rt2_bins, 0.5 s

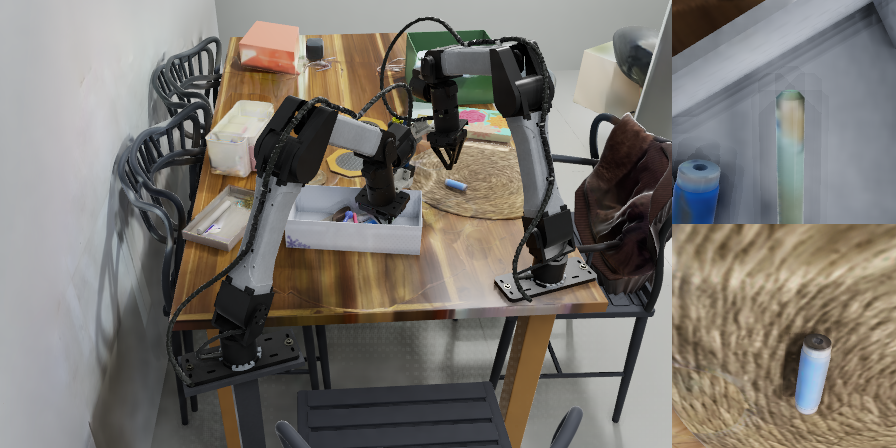R 357 -275 85, -14 -14 -98, 66 -75 1, 28. L 252 -69 30, 17 -21 -96, -81 -59 -1, 7. Camera -790 398 873, 76 -26 -60, -33 -95 -1

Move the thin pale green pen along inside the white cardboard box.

0 128 128 129 128 128 129 175 128 128 128 129 129 128 198
